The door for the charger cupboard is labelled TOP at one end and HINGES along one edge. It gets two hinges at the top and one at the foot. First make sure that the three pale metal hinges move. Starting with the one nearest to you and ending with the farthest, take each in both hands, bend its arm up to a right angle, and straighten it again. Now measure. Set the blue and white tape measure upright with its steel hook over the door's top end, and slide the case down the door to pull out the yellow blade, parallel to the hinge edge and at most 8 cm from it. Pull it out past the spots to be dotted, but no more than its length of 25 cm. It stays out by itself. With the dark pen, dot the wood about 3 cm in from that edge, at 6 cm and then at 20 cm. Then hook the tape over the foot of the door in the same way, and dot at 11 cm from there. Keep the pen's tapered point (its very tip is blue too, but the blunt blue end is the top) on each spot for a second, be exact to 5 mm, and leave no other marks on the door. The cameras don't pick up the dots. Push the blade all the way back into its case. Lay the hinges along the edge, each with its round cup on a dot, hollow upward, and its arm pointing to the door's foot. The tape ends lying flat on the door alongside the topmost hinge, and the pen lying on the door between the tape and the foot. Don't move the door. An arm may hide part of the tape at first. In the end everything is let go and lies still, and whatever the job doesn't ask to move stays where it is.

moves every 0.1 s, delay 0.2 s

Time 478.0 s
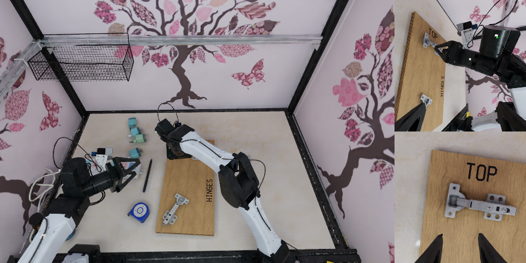C551 R482707383496593536599498516045 L445672343576528559536407499090

R513496495490447515500 L501506498
R513499492493447517500 L501506498
R515500491498448520500 L501506498
R513498492502449523500 L501506498
R511496493508450526500 L501506498
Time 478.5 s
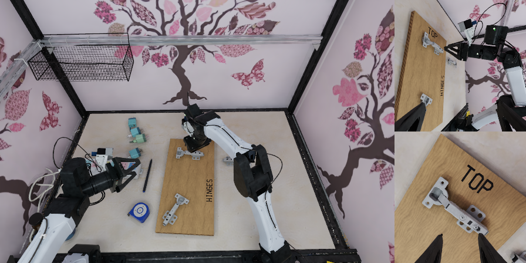C551 R494707388472594517577512563045 L445672343576528559536407499090

R509494496513452529500 L500505498
R510494494518455531500 L500504499
R510492495522458532500 L500502500
R507492494522464529500
R502492495522470527500
